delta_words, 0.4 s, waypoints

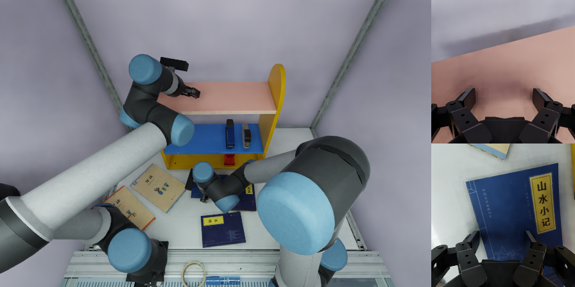R -43 870 422, 3 98 21, 25 -21 95, 62. L -121 466 651, 23 73 65, 94 0 -34, 78. Camera 898, -1 77 64, 100 1 0

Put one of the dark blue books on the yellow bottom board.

R right 5 away 17 tipaway 0 open 1 L down 10 near 1 tipnear 1 tipleft 1 close 1
